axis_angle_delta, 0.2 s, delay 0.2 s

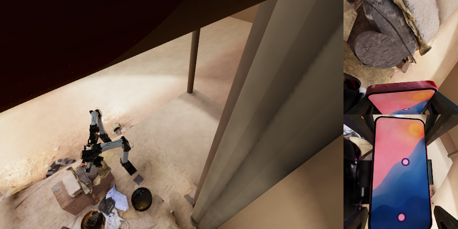R 228 8 418, 76 36 -54, 65 -47 60, 92. L 276 101 437, 44 -38 -81, 65 -49 58, 73. Camera 201 1102 1818, -47 -48 -74, -72 70 0

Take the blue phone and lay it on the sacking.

right position: 0.0 0.0 0.0; rotation: -0.06 0.60 0.80 0.2; gripper: 3.2
left position: 0.0 0.0 0.0; rotation: -0.46 0.30 0.84 0.1; gripper: 3.2
